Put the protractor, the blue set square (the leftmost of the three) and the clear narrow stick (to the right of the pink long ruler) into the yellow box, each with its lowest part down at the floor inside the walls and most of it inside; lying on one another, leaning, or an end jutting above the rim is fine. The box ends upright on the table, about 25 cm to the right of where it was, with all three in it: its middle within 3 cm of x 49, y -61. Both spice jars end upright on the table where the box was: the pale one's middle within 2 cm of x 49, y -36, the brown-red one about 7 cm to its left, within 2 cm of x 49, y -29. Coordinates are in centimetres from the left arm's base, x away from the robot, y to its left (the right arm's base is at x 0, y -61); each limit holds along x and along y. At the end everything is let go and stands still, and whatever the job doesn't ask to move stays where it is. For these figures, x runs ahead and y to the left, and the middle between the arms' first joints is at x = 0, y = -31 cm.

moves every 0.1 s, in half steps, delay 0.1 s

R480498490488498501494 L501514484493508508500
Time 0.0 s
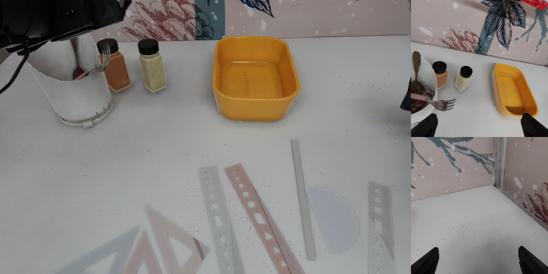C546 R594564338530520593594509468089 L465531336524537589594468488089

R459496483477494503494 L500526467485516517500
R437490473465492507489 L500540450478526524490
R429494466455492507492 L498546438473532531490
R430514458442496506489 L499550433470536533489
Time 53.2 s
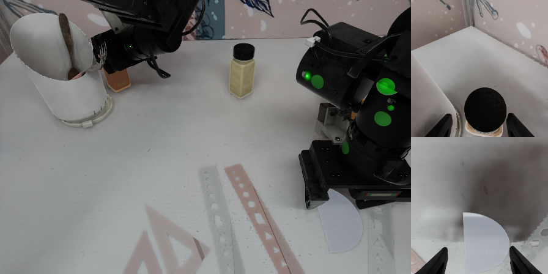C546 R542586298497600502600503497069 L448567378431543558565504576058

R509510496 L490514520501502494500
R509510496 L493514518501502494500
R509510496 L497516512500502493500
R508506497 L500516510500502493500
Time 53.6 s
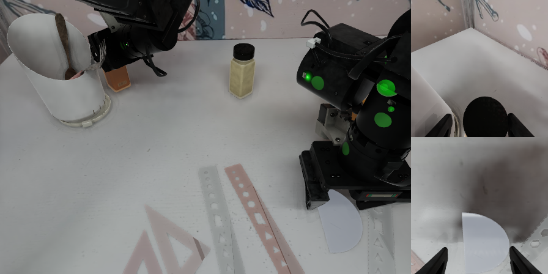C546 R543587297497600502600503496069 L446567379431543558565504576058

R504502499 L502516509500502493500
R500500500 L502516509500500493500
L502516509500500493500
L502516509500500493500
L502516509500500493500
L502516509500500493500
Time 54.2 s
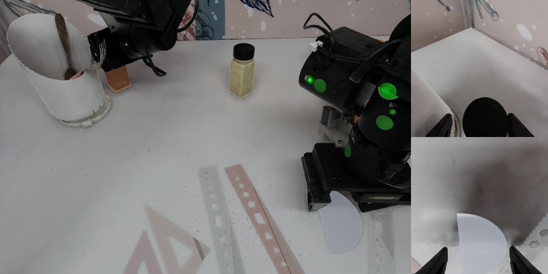C546 R543587297497600501600503495069 L446567379431543558566504575058

L502514509
L502514509
L502512509
L502512509
L502512509
L502512509
L502512509
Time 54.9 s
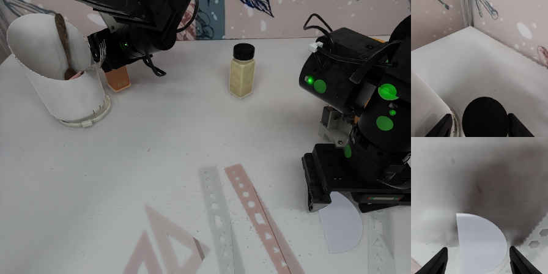C546 R543588297498600501600503495069 L446568380431544558566504575058

L503512508
L502512506
L502514503
L504516502
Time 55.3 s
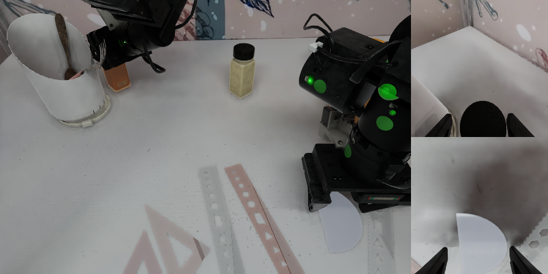C546 R543588297498600501600503495069 L446567380432545558565501576058

L503516500
L503516500
L503516500
L503516500
L503516500
L503516500
L503512500
L503506500
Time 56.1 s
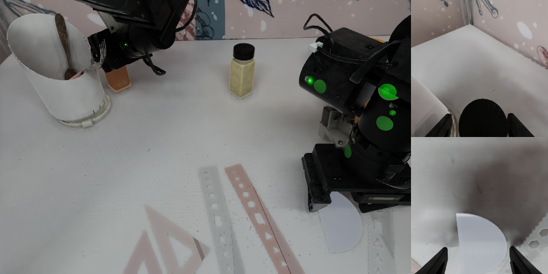C546 R543588297498600501600503495069 L446569380432545558565502576058

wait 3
R502506499499500498500
R503512498496500498500
R504516495494500495500
R505520494492498493500
R504520495492498493500
R504518495494500495500 L502504503
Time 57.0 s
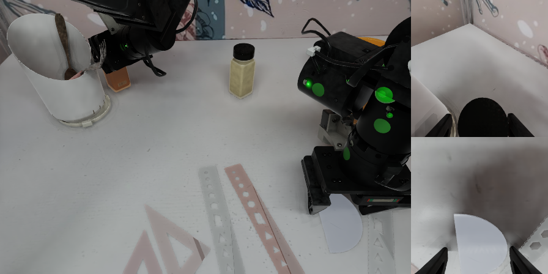C546 R544589297499600500600501495069 L446569380432545558565502576058

R505518496494500495500 L504510505
R505516496494500495483 L502510503
R505518494494500495483 L502506503
R508518494492500493460 L501500502503502500460
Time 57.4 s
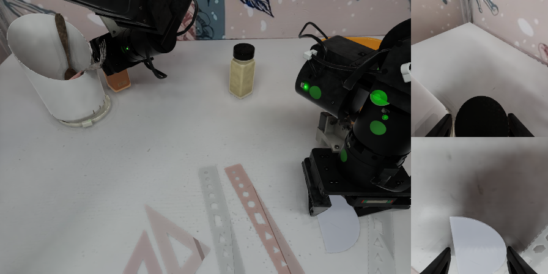C546 R543590297498600499600502495059 L446570381432545557565503576058

R508518494492500493460 L501498502503502500460
R508518494492500493460 L500498500500502500460
R508516494492498493460 L499498498498500501460
R508516494492498493460 L499498498498500501460
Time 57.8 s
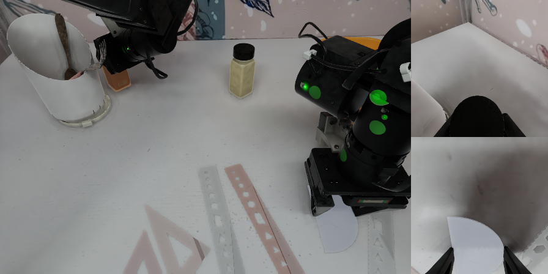C546 R543590297498600499600502495055 L447570381432545558566501575046

R508516494494498492490 L498498497
R508518494495500494490
R508518494495500494490
R508518494495500494490
R510518493492500493490
R510518493492500493490
R510518493492500493490
R508516494492498493490
R508516494494498492490
R508488494495498494490 L519488508
R509458496495500494490 L537478519
R517434512495500494490 L546470528
R521416531 L549464525
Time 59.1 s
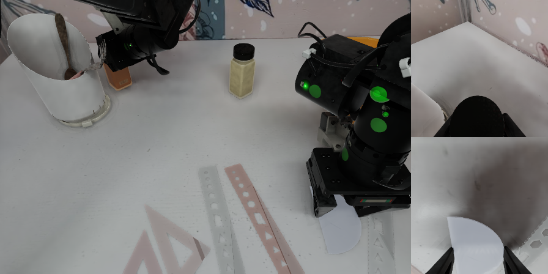C546 R544588296500600497600500495055 L448570383432546557566503575046

R525418539 L542464516
R537436545499496496490 L527450509
R543452550498494494490 L515436503
R546464558498494494490 L507428500504496505490
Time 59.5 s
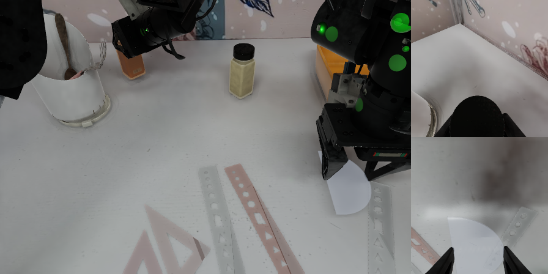C546 R546576304498600499600502492055 L455565387433547558566502575046

R545470566498494494490 L514432495505504504490
R544476567498492494490 L523444490504512505490
R544476567498492494490 L529450485504518505490
R543474570499492496490 L542436488508526501490
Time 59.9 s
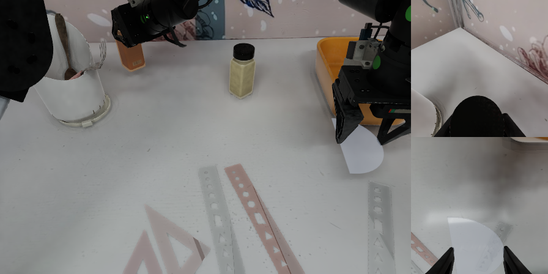C546 R554570317498600501599502490055 L457563385434548557569509572046

R543474570499492496490 L551418494516532495490
R542474568499492496490 L556412498521536491490
R542476568499492496490 L560418500523538490490
R542476568498492494490 L562428503520540490490
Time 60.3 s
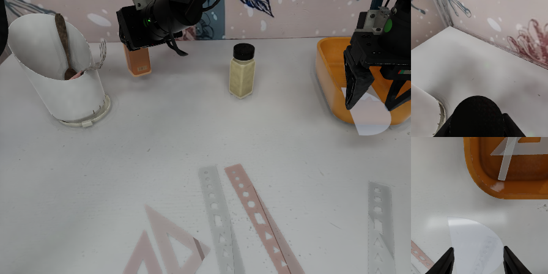C546 R560565329497600504599503490055 L463560381444550566580510559046

R541478567496492495490 L564434504520538490490
R542478568496492495490 L566434505520540490490
R544480567496492495490 L568432503520540490490
R543480563498494497490 L568428501522540489490
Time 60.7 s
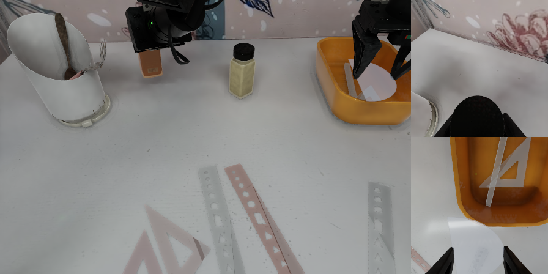C546 R565560341498600507599503490055 L470561379456551574589510545046

R543494563495494496490 L568424501522540486490
R544506564495494496490 L570424499522542486490
R540516562493494498490 L568422501522540486490
R537540555493494498490 L576422497522544486490
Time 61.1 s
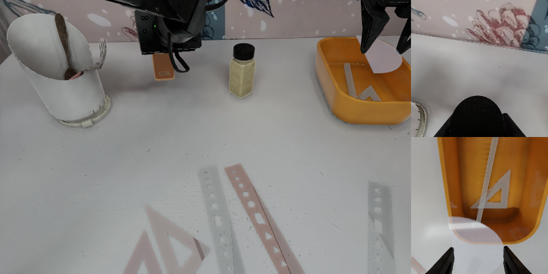C546 R572557353498600509599503490055 L478561376472553580596509527046

R532558549492494499490 L586422495521550484490
R521550527492494499490 L593422490521556484490
R511534517494494499490 L594422488521560484490
R503516508 L587434492522554483490
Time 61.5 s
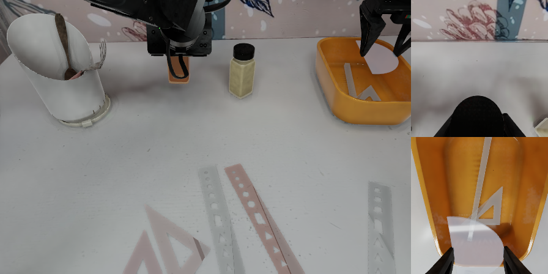C546 R576563359499600506599502490055 L487561372492555583600508505046

R500506507 L576442497522546483490
R500506507 L560442502522532483490
R500506507 L546444508522522483490
R500506507 L537444512524512482490
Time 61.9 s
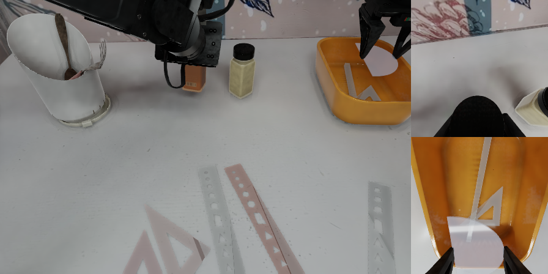C546 R576564359499600505600502491055 L494563369509557582599506485046

R500508507 L530448513524508482490
R499508506 L527452512522506483490
R501508504 L527456512522506486490
R501508504 L527458512522504486490
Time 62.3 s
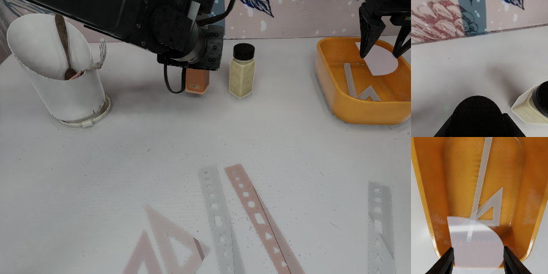C546 R576564359499600506600502492055 L495565369512555582598504483046

R501508504 L527464512520504487490
R501508504 L525466513519504485490
R499508506 L521466514517504487490
R501508504 L521466514516502488490
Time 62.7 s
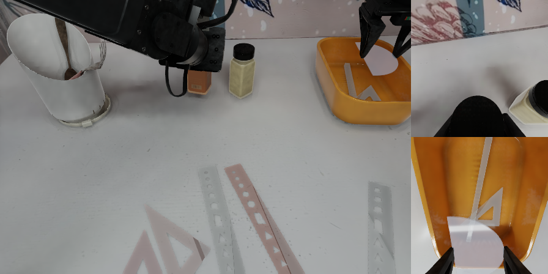C546 R576564359499600506600502492055 L496565369513554583598504482046

R501508504 L519466515517502489490
R501508504 L519464515517502489490
R501508504 L521464514516502488490
R501508504 L518464514516502488490
R501508504 L518464514517502489490
R500508503 L520464513517502489490
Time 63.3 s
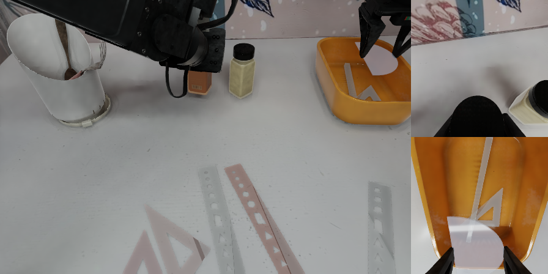C546 R576564360499600506600502492055 L496565369513554583598503482046

R500506503 L518464514516502488490
R500504503 L518464514516502488490
L518464514517502489490
L518464514517502489490
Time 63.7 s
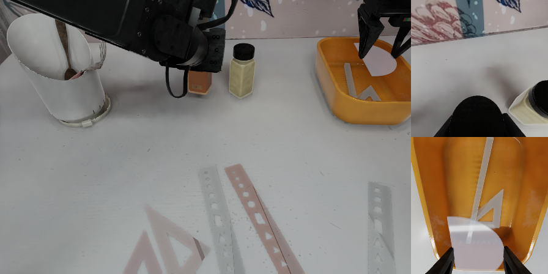C546 R576564360499600505600502492055 L496565369513553583598503482046

L520464513516502488490
L520464513514502489490
L518464514516502491490
L518464514516502491490
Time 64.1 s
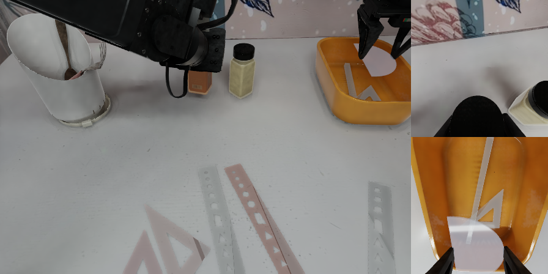C546 R576565360499600505600502492055 L496565369513553584598503482046

L518464514514502489490
L518464514514502489490
L518464514516502491490
L518464514516502491490
L518464514514502489490
L518464514516502491490
L518464514516502491490
L518464514514502489490
L518464514514502489490
L522464516519502488490
L525466516520502487490
L531466517525502483490
L532466519527502482490
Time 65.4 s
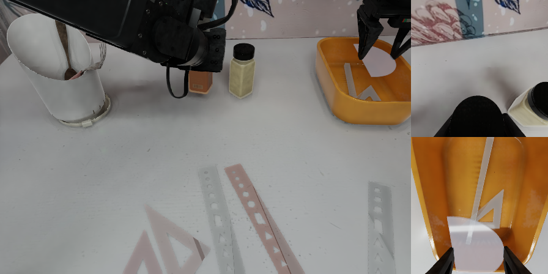C546 R576565360499600505600502492055 L497565369514552584598503482046

L531466517527502482490
L527460519527502482490
L523462517525500483490
L522464519523500485490
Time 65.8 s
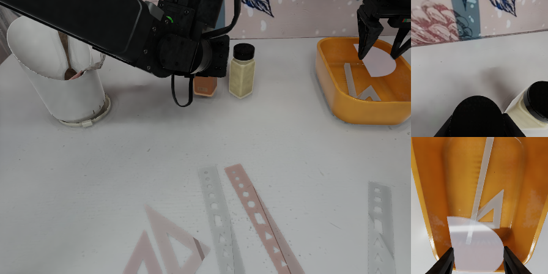C546 R576565360499600505600502492055 L499567370516549586598500481046

L519466515520500487490
L518472514519500488490
L517474512519500488490
L517474512519500488490
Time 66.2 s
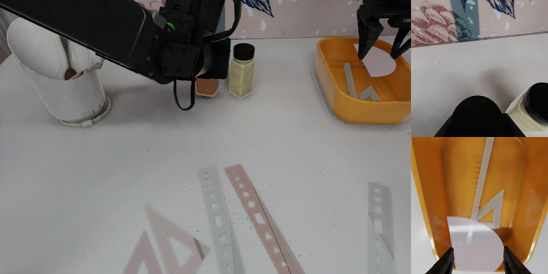C546 R576565360499600505600502492055 L500568370517547586598500481046

L516476511517500489490
L514476512517500489490
L515472513519500488490
L515474513519500488490
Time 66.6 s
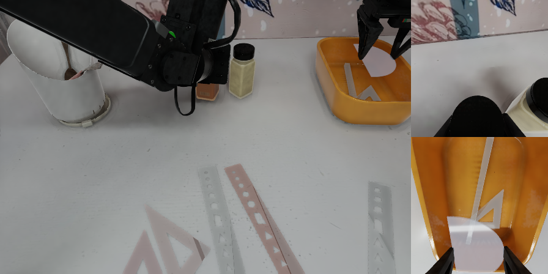C546 R576565360499600505600502492055 L500570370517548586598500481046

L515476513519500488490
L514480512517500489490
L513486510516500491490
L513492507514500492490
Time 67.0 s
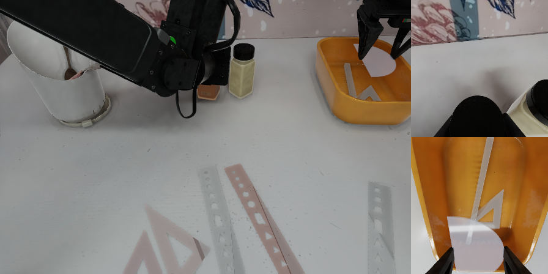C546 R576565360499600505600502492055 L500570371517545588598499481046

L512494506512500493490
L511494504511500494490
L500500500500500500490
hold
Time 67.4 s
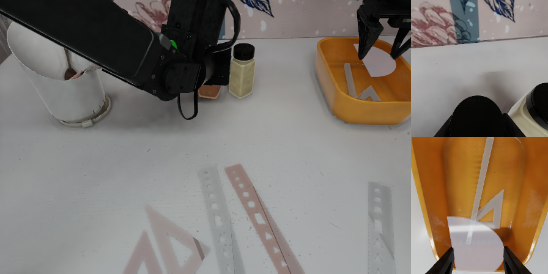C546 R576565360499600505600502492055 L500570371517543589598498482046

hold
hold
L503500498500500500517
L502500499500500500517
L502500499500500500516
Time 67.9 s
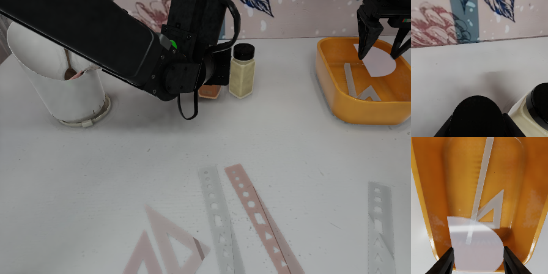C546 R576565360499600505600502492055 L500571371517544588598499482061

L502494503
L504490505505500496500
L505488506506500495500
R504526499 L505464496506500495500
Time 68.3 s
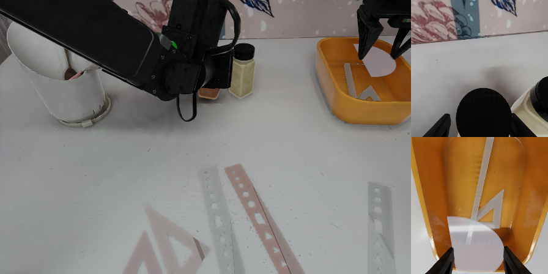C546 R576565360499600505600502492055 L500572371516546587598500482061

R507552500 L503440490506500495500
R510572497 L501412482506500495500
R512566503 L501382474510500493500
R514540515510502500490 L501382479511500492500
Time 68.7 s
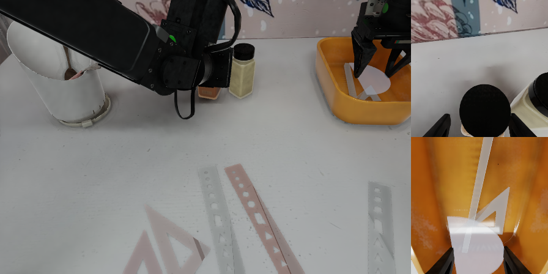C546 R577575358499600500600501493055 L499569369516548586598501481061

R509528518513500500490 L493394468510500493500
R506524518513500500490 L483412458506498495500
R504522509510500500490 L483428458505498496500
R503524508507500500490 L477442450506498495500
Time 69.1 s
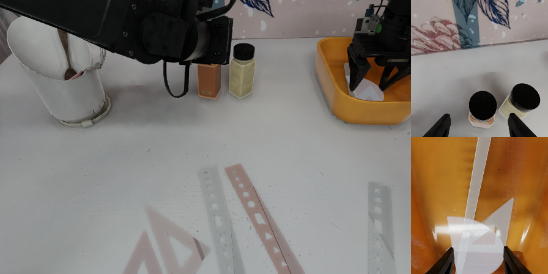C546 R578583359499600502600501493055 L498555364517546587598500481061

R503528508507500500490 L472456446505498494500
R503518508507500500490 L476472458505498494500
R505512504 L488470481507498492500
R504512502504502499514 L500470497508498491500
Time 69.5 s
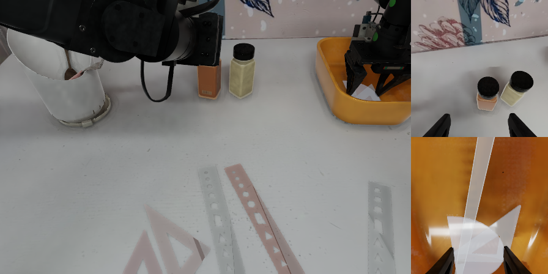C546 R578585360498600504600502493055 L494552356517547587598501480061

R504512502503502498514 L503472500508498491500
R504510502502502499513 L503472500508498491500
R504504499 L503472500508498491500
R504504499 L503472500508498491500
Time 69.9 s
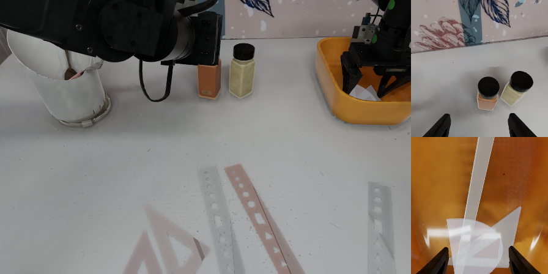C546 R578586360498600504600502493068 L494552356517547587598501481061

R504504499 L503472500508498491500
R504474495 L503474500508498494500
R504444492 L501476502508498494500
R504416489 L501482502506500495500
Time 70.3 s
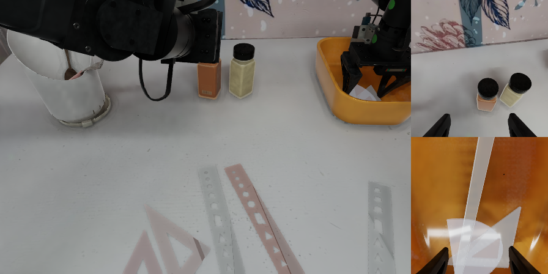C546 R578585360498600504600502493068 L494550356517545588598500481061

R503396488 L501488502
R503392480 L501492502
R502390466504502499500 L502490503
R502396456507502500500 L502490503
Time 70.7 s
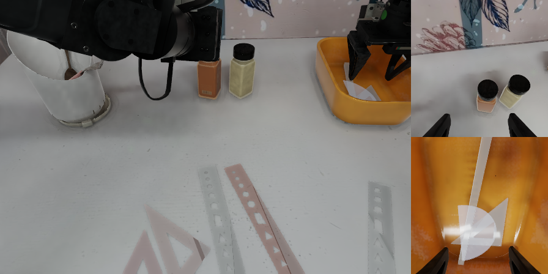C546 R578575361498600505600502493068 L494550356517544588598500482061

R501404452509502498500 L502490503
R500418457509502498500 L502490503
R500442460507502500500 L502490503
R501462462506502498500 L501492502
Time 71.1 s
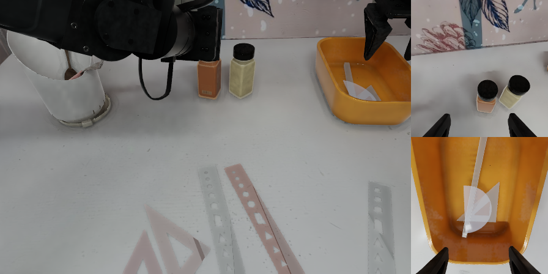C546 R578562356498600509600502493068 L494549356517544588598499482061

R502470463507502500500 L501494502
R502470473510502500500 L500496500
R501466482514502499500
R500466487514502499500
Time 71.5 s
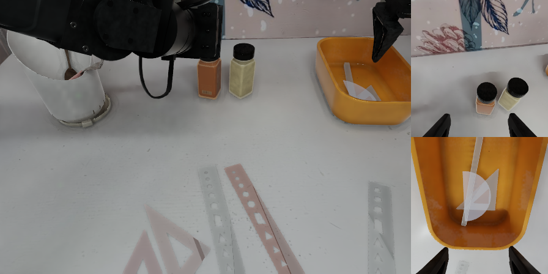C546 R578560350498600509600502493068 L494548356517543589598498482061

R500468487514502499500
R500470487514502499500
R500474490512502499500
R501476494509502498500
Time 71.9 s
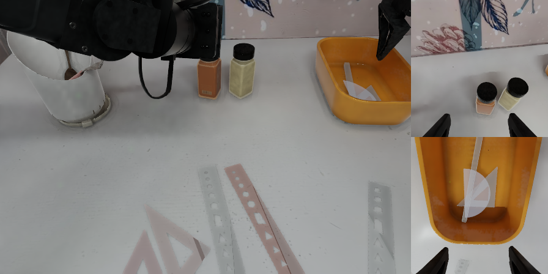C546 R578558348498599511600503493068 L494548356517543589598498482061

R500478500509502498500
R499480498507502500500
R499480498507502500500
R502480499507502500500
R500480497507502500500
R499480498507502500500
R499480498507502500500
R500480497507502500500
R500480497507502500500
R499480498507502500500
R499480498507502500500
R500480497507502500500
R500480497507502500500
R499480498507502500500
R499480498507502500500
R500480500507502500500
R499482498507502500500
R499480498507502500500
R499480498507502500500
R500480497507502500500
R500480497507502500500
R499482498507502500500
R499482498507502500500
R500480497507502500500
R499480498507502500500
R499480498507502500500
R499482498507502500500
R499480498507502500500
R499480498507502500500
R499480498507502500500
R502480499507502500500
R499480498507502500500
R499482498507502500500
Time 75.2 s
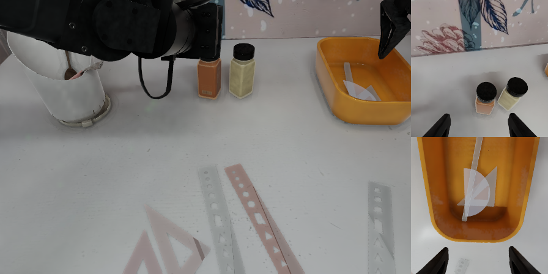C546 R578557348498599512600503493068 L494548356518543589598498481061

done
